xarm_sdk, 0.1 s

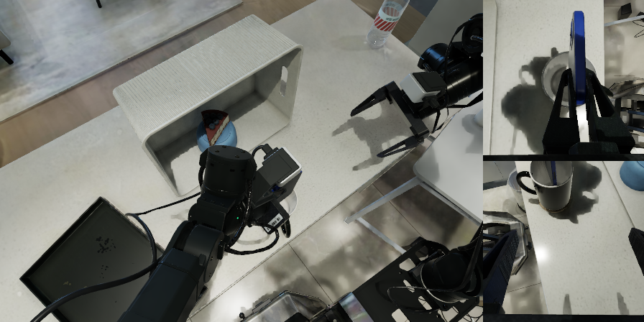R 304 -325 228, 17 83 -53, 98 -19 1, 95. L 300 -113 209, 8 -74 -67, -99 -10 0, 9. Camera 193 34 724, 34 -21 -92, -52 -85 0
right.set_servo_cartesian([304.1, -324.7, 228.1, 179.0, -57.8, 79.8])
right.set_gripper_position(797)
left.set_servo_cartesian([300.0, -113.3, 209.4, -179.7, -48.0, -84.3])
left.set_gripper_position(78)

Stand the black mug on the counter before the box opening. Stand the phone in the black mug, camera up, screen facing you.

right.set_servo_cartesian([304.4, -324.4, 228.0, 179.1, -57.9, 79.6])
right.set_gripper_position(801)
left.set_servo_cartesian([300.9, -111.0, 200.9, -180.1, -47.5, -83.9])
left.set_gripper_position(0)
